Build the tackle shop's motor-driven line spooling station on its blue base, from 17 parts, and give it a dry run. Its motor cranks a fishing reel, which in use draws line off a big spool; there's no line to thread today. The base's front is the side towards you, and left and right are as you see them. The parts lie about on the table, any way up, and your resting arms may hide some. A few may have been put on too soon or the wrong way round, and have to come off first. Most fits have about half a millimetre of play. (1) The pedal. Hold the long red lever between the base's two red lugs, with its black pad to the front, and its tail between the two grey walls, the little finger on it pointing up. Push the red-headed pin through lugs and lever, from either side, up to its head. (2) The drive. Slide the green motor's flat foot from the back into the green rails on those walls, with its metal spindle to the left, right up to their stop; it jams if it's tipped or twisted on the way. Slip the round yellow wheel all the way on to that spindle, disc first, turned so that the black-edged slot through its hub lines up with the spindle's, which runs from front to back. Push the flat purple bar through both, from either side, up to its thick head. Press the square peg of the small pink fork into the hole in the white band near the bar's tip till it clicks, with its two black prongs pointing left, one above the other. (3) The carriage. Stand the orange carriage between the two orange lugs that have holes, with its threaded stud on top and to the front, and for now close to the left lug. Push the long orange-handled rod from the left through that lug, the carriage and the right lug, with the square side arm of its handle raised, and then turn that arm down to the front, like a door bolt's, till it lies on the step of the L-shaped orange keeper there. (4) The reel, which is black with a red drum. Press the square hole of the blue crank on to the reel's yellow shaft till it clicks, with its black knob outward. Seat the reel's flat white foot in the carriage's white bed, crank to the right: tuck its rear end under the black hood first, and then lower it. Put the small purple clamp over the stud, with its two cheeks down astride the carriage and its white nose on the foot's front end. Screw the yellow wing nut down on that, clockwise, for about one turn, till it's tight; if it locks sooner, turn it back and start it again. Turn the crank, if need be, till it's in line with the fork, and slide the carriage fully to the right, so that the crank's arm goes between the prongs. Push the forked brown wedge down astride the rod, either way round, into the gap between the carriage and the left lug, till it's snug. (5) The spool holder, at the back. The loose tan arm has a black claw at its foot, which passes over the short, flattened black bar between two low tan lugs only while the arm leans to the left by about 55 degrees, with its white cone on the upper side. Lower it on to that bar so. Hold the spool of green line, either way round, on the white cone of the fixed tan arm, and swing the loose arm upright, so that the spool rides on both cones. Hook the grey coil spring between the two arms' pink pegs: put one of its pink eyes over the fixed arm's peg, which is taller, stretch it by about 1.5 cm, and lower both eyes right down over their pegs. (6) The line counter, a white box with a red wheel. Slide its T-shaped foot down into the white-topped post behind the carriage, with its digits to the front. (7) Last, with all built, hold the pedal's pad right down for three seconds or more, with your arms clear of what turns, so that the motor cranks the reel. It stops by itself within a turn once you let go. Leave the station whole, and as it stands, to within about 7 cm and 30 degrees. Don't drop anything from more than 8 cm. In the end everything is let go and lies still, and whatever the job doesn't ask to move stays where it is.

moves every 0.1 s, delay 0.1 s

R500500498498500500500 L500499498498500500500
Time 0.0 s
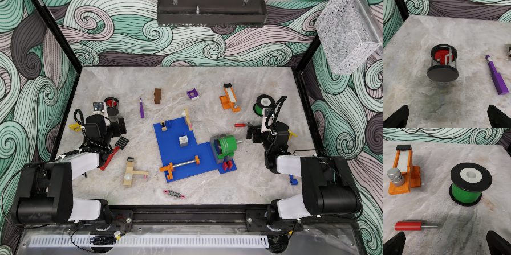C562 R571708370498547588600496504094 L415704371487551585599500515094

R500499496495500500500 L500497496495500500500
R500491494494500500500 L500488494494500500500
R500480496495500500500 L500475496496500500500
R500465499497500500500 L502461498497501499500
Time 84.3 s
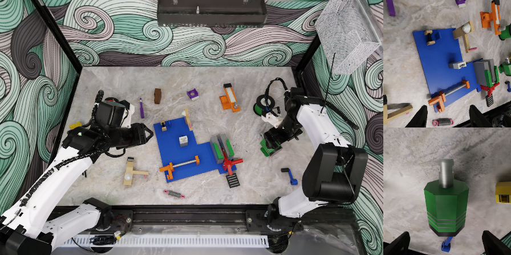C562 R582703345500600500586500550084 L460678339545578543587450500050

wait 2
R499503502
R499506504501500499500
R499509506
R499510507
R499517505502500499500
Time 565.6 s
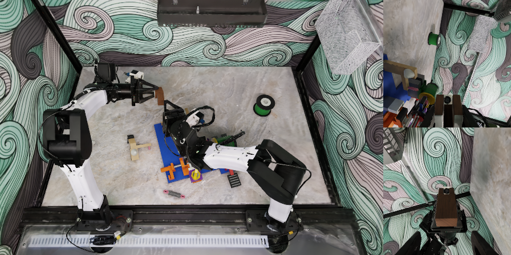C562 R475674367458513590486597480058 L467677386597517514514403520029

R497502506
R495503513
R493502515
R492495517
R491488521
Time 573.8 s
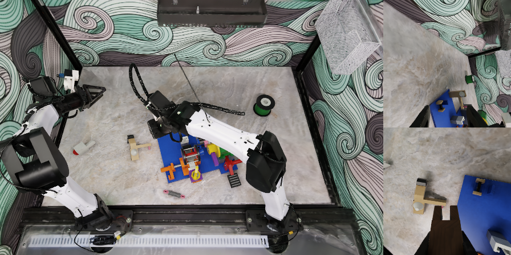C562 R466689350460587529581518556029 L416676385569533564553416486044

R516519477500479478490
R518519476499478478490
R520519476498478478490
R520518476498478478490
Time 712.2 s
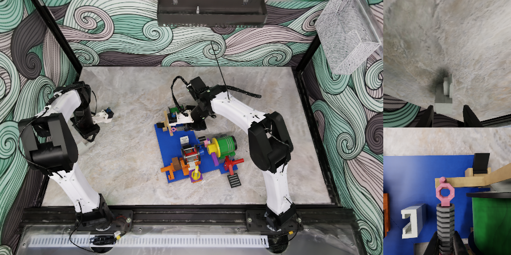C562 R492707361455589496475492596016 L394712352481597483570501428036

R491497497
R491497496499498502490
R491497496499498502490
R493497497500498502490
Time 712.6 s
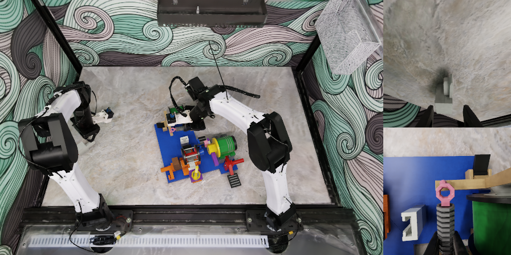C562 R492707361455589496475492596016 L394712352481597483570501428036

R495498498
R496498498
R496498499
R497498499
R497498499
R497498499
R497499499
R498499499
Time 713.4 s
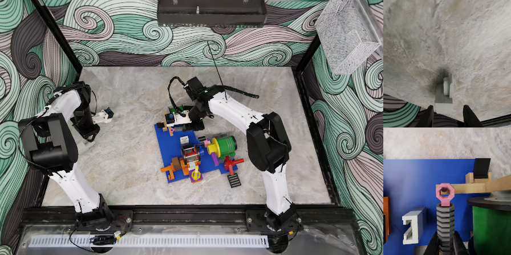C562 R491707361455589496474492596016 L394712352481597483570501428036

R498499499
hold
hold
hold
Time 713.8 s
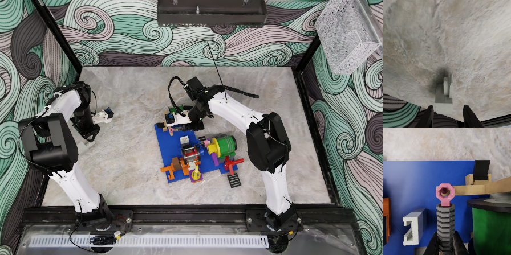C562 R490707360454589495474492596016 L394712352481597483570501428036

hold
R501501500500500498490
R501502499501500496490
R502503499501500494490
R504504500502500492490
R507505501502501490490
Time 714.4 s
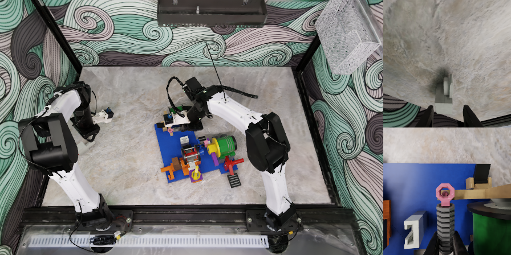C562 R489707360454589495473492596016 L394712352481597483570501428036

R508505501503501490490
R509506502503501489490
R510506502503501489490
R511506502503501489490
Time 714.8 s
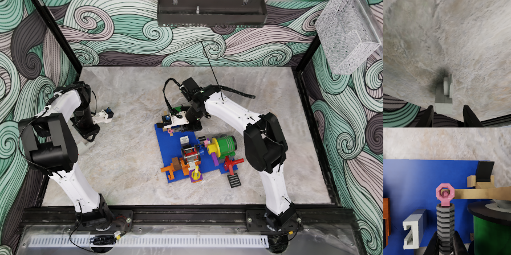C562 R489707360460591496472491596016 L394712352481597483570501428036

R511506503503502489490
R511506503503502488490
R511506502503502488490
R510506503503502489490
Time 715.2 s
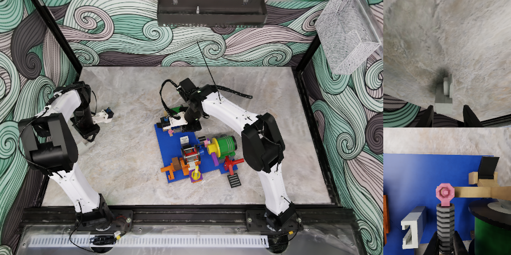C562 R490708360466594498471492595016 L394712352481597483570501428036

R508505503503501489490
R508505503503501491490
R508505503502501492490
R509504503502502494490
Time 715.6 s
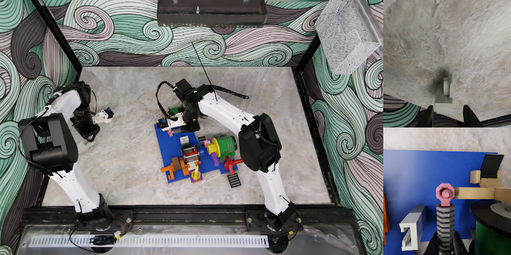C562 R489709360470595499470492595016 L394712352481597483570501428036

R509504503502502495490
R509504503502502495490
R509504503502502495490
R508504503502502495490
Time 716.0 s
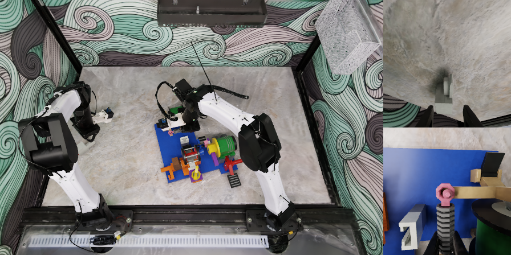C562 R490709360471596499470492595016 L394712352481597483570501428036

R507504502501501496490
R507503502501501496490
R507503502501501496490
R507503502501501496490
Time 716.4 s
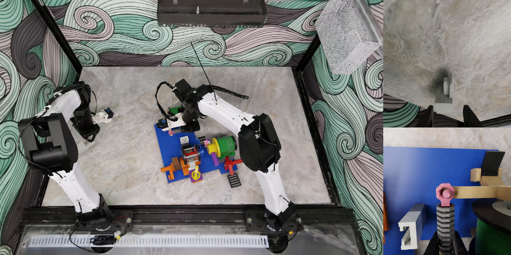C562 R490709360472596500470491595016 L394712352481597483570501428036

R506503502501501497490
R506503502501501497490
R506503502
R506503502
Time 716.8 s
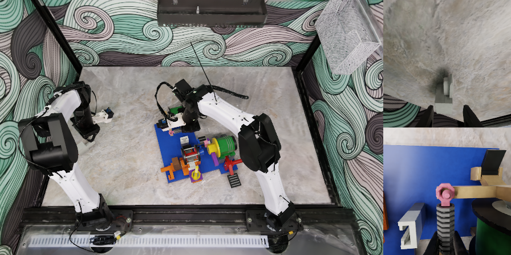C562 R490709360473596501470491595016 L394712352481597483570501428036

R507502502500502497490
R508502503500502497490
R508501503500502497490
R507501503500502498490
R507501503500502498490
R507501503500502498490
R507501503500502498490
R507501503500502498490
R507501503500502498490
R506501503
R505501502
R504501502
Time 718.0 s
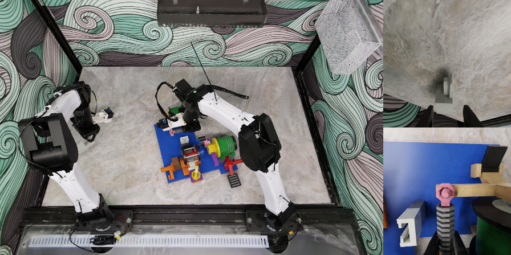C562 R491709361474597501471492595016 L394712352481597483570501428036

R503500501
R502501501
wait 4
R501500500500500499514
R500500499500500500509
R500500499500500500507
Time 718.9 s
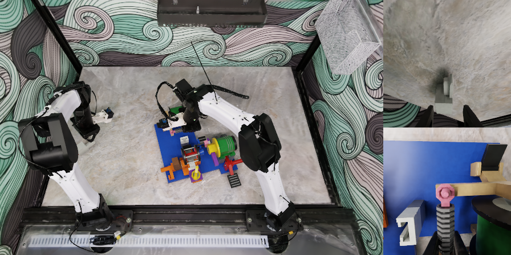C562 R492710360475597500472492596022 L394712352481597483570501428036

R497498501
R497496502
R497496502
R497496502 L499506501
R497497502 L498512503
R497497502 L497518502
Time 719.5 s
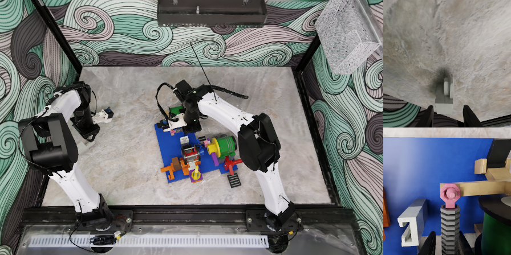C562 R492710360476597500472494596025 L394712353481597484570502428036

R497497502 L496522500
R498497502 L496525497
R498497501 L496525497
R499497500 L497522497
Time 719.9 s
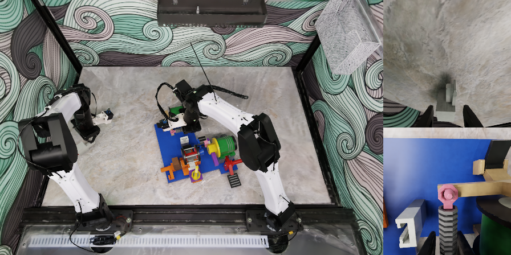C562 R492710361476597500472493596025 L393715352481597485570503429036

R499496500 L498520498
R499496500 L499520497497501500500
R499496500 L499520496496500499500
R499496500 L499519495495500499500
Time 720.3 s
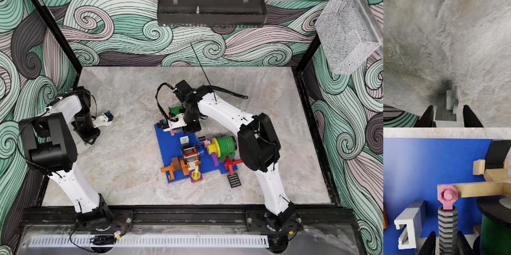C562 R492711361475597500472493596025 L393718352481597486570504429036

R499496500 L499518495496500499500
R499496500 L499516494496501499500
R499496500 L500515494496501499500
R499496500 L500513495496501499500
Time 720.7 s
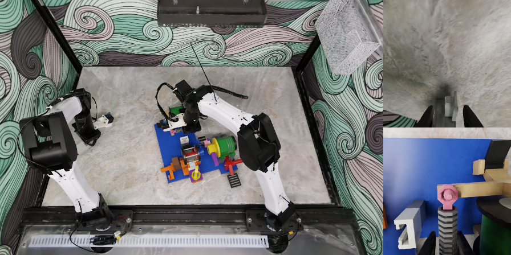C562 R492711361475597500472493596025 L392720351481597485570503429036

R499496500 L500512496496501499500
R499497500 L500512496496500499500
R499497500 L500512496496500499500
L500510496496500500500
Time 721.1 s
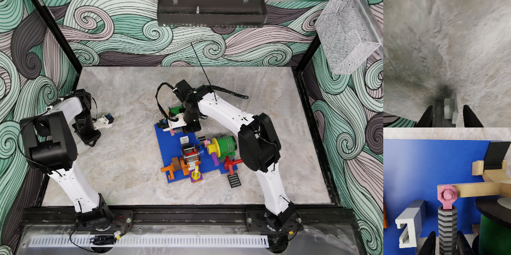C562 R492710361475597501472492596025 L392722351482597484570502429036

L500506498
L500502499
hold
L500500500500500500464
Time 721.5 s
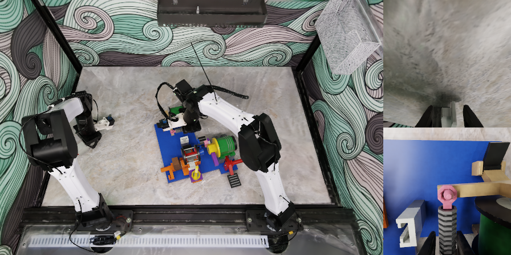C562 R492710361475597501472492596025 L392723350482597482570500429036

L500500500500500500464
L500500500500500500485
L500500500500500500487
L500499500500500500487
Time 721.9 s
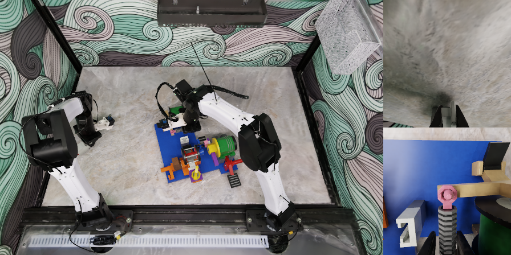C562 R492710361475597501472492596025 L392723350482597482570500429014

L500500500500500500487
R504492499499500499500 L501490496498500500490
R508485498 L502481492497500499490
R504473496502502498500 L514471492498495495490
R499464495507503498500 L524462494501490492490
R490465495511505500511 L530461497504487490490
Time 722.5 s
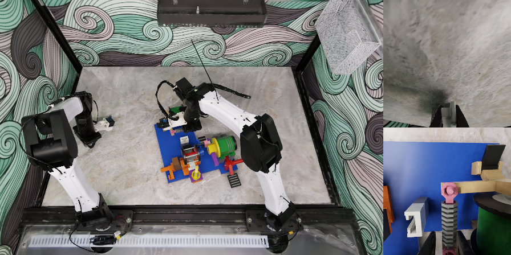C562 R492705360475597501472492596025 L393722348484596478571496430014

R483471494515506501511 L533465496506485489490
R478478494516508502506 L535471495505485488490
R477486498517509503500 L536475494504485488490
R476488496516510504511 L538475492503485487490
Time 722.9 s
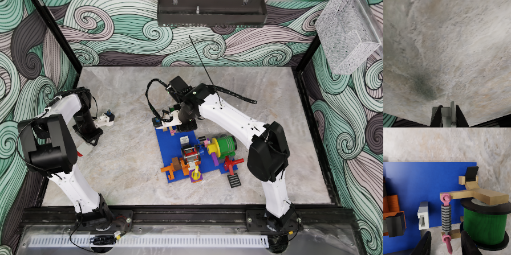C562 R486693356471595514474478594035 L400714347494598480579492439014

R475485492517511506511 L540474490502484487490
R474481489517510508506 L541473487501484486490
R474476486517510511512 L542473484499483486490
R475473487517511513512 L543473482498483485490
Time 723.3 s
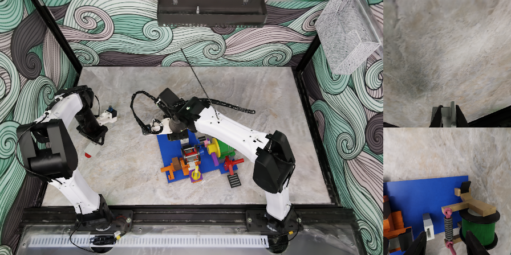C562 R478689349468590528479464591049 L410709345506598482585485449014

R477474488516512513506 L542474482498483485490
R478474486515511515500 L542473481497483485490
R480474484514511516500 L541472480496482485490
R483475484513511516500 L540472481495483485490
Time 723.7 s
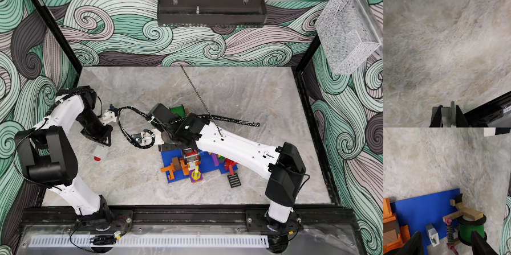C562 R471681339459582540487451586057 L419704341519597482589475462014

R483471482512511518500 L543468477494482483490
R483469479511510520500 L547465475492480482490
R487474477509508518500 L549463473491479481490
R490479477507506516500 L550462474490478480490
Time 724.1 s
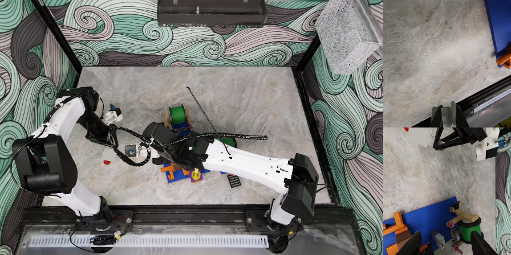C562 R467673327449571548497442582057 L431696336534592482590462480014

R492486490505506512500 L546466477489477480490
R494492501504507509500 L542468481488477480490
R495496509504507507500 L537473487488477480490
R496498510503506505500 L533476492489476480490
